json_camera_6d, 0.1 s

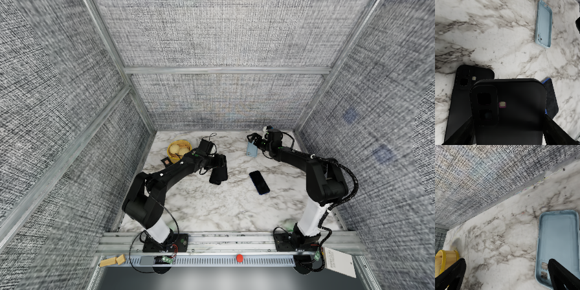R 231 -31 886, -38 -27 88, 77 44 47, 93. L 12 105 795, 53 19 82, 83 -30 -47, 74. Camera 795, 0 -64 -77
{"right": {"position": [0.231, -0.031, 0.886], "rotation": [0.513, -0.857, -0.043, 0.769, 0.437, 0.467], "gripper": 0.093}, "left": {"position": [0.012, 0.105, 0.795], "rotation": [-0.156, -0.935, 0.317, 0.831, -0.298, -0.469], "gripper": 0.074}}

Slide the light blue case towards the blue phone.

{"right": {"position": [0.251, -0.011, 0.945], "rotation": [0.359, -0.933, -0.024, 0.929, 0.355, 0.104], "gripper": 0.094}, "left": {"position": [0.000, 0.134, 0.826], "rotation": [0.081, -0.918, 0.388, 0.972, -0.014, -0.236], "gripper": 0.052}}
